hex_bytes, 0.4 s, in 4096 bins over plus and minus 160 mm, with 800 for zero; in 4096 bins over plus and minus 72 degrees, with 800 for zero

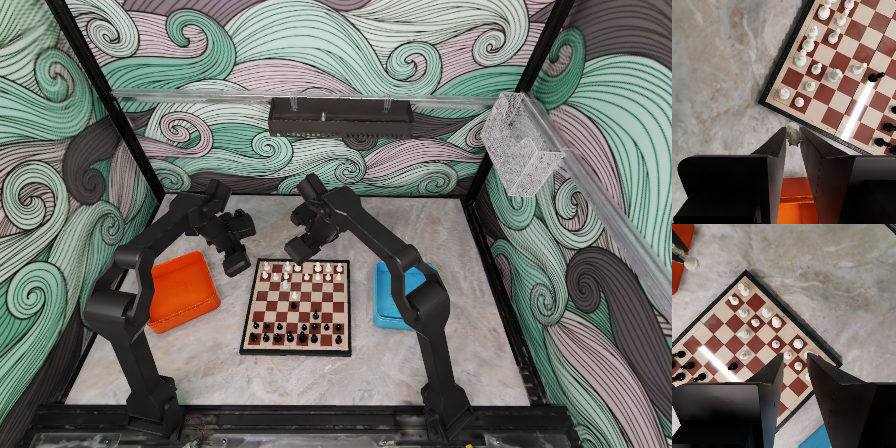R -43 703 528, -25 93 25, 72 0 70, 21. L -238 743 522, 31 94 14, 43 -1 -90, 10. Camera 867, 2 76 65, 100 -2 0

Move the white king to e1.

345AB86727EF83C81EBC3D4399DA847977FB926F95
